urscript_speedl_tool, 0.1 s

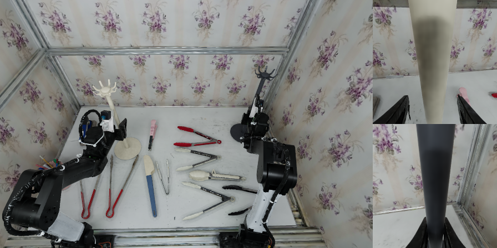R 337 693 690, 16 8 98, 99 0 -16, 18. L -295 674 587, 13 10 99, 99 0 -13, 64. Camera 891, 1 76 65, 100 -2 0

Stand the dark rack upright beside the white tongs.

speedl(in_tool([0.056, -0.004, -0.049, 0.00, 0.00, 0.00]), a=5) # right
rq_move(255) # right
speedl(in_tool([0.021, 0.001, -0.101, 0.00, 0.00, 0.00]), a=5) # left
rq_move(81) # left
